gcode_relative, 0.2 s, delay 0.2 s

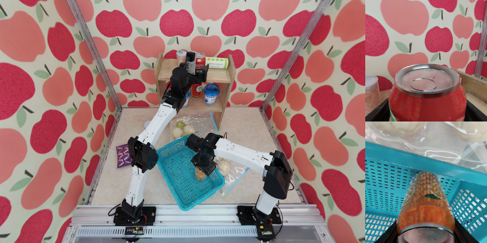R 186 -27 121, -5 6 -100, -70 -71 -1, 66. L 554 -9 493, 86 -48 20, -49 -87 0, 86. Camera -118 68 878, 64 0 -77, 0 -100 0

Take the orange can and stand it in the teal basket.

T1 G91 G1 X0.0 Y0.3 Z1.1 A0.1 B-0.1 C0.0 S50.1
T2 G91 G1 X-0.3 Y0.4 Z0.3 A0.1 B-0.1 C0.1 S76.5
